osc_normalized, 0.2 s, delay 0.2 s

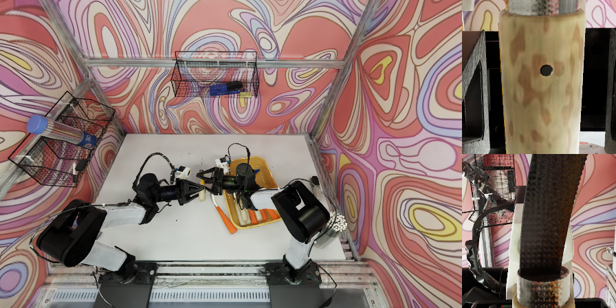R 289 44 210, 13 99 -2, -3 -2 -100, 58. L 246 38 209, 13 -99 -1, 2 -1 100, 22. Camera -139 -72 883, 64 0 -77, 0 -100 0

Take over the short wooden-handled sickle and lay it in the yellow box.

[0.000, 0.000, 0.004, 0.003, -0.012, 0.000, 1.00, -0.002, -0.003, -0.001, 0.000, 0.000, 0.000, 1.00]
